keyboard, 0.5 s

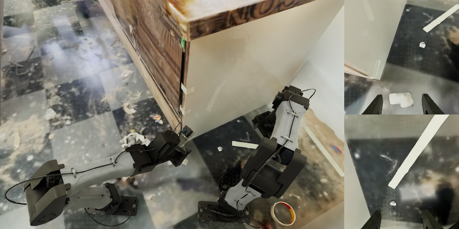R 355 709 376, -1 99 12, 39 11 -91, 53. L 46 727 323, 60 65 47, 64 -3 -77, 51. Camera 857, 0 83 55, 100 0 0

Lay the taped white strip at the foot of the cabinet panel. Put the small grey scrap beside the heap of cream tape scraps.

R> d14 f27 s1 k3 e11 j1 x1 L> d63 f11 w11 i3 e6 l4 x1
